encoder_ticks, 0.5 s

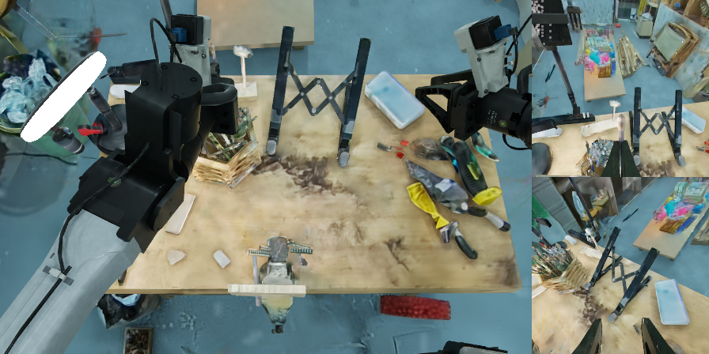R joints -14 85 74 -34 -44 -21, 404 -250 255, 67 55 -50, 53 -82 -19, 36. L joints -30 85 77 -15 -12 -11, 421 63 311, 88 -27 -38, -26 -96 9, 3. Camera 65 22 816, 37 -3 -93, -8 -100 0
1888,3015,2892,1665,1546,1806,36,1702,3019,2928,1874,1910,1926,3

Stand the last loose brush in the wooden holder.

1888,3015,2892,1665,1546,1806,36,1715,2985,2902,1891,1926,1919,0
